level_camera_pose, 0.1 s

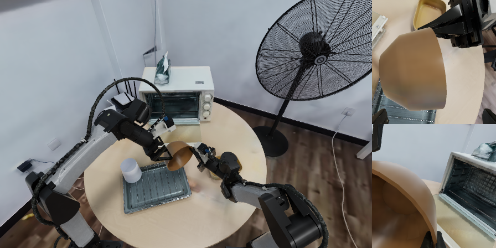R 20 644 474, -74 0 67, 65 -26 71, 5. L -86 575 419, 60 79 9, 44 -23 -87, 92. Camera 873, -1 72 70, 100 1 0
R505661368426500567565474571005 L478644355560579509544477413092

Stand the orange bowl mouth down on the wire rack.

R505661368426500567565474571000 L478644357562578507541475413093
